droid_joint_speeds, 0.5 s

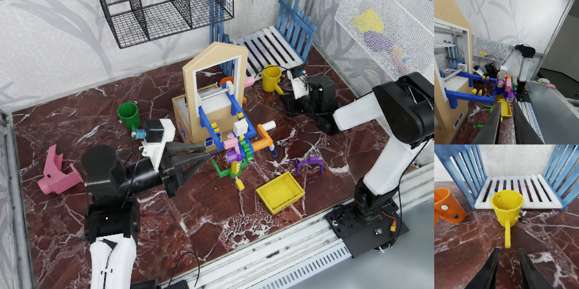R joints 1 98 31 36 -2 -2, 416 -295 54, 86 3 -50, 4 -100 1, 32. L joints -14 53 38 14 75 -12, 185 89 319, 2 -100 -1, -98 -2 22, 20. Camera -105 181 857, 47 -21 -86, -40 -92 0

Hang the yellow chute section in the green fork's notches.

[-0.01, 0.16, 0.08, 0.07, -0.02, 0.00, 0.65, 0.00, 0.00, 0.00, 0.00, 0.00, 0.00, 0.78]
